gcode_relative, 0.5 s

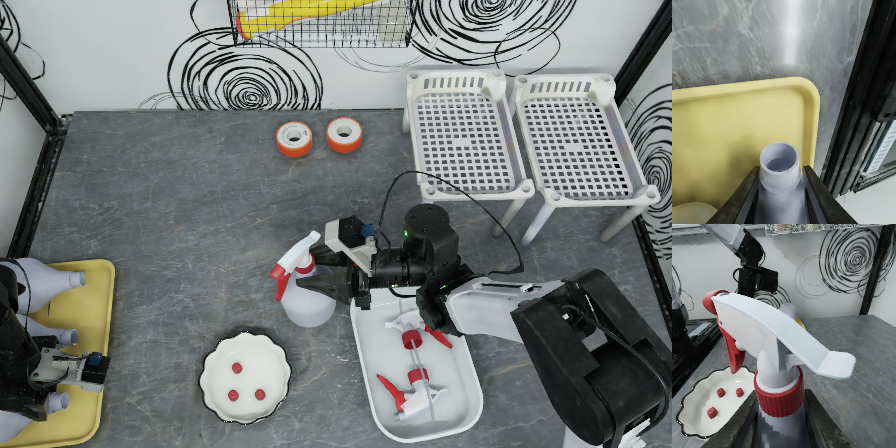R 325 36 157, 1 99 -11, 100 -2 -7, 36. L 167 417 53, -34 -1 -94, -94 -6 34, 35. Camera 6 1 845, 50 -1 -87, -2 -100 0

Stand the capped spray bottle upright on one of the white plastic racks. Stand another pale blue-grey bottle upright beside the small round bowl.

T1 G91 G1 X6.1 Y-3.6 Z121.9 A0.3 B-1.3 C-1.8 S30.2
T2 G91 G1 X-2.6 Y-1.3 Z49.2 A-0.5 B1.1 C-0.1 S27.8
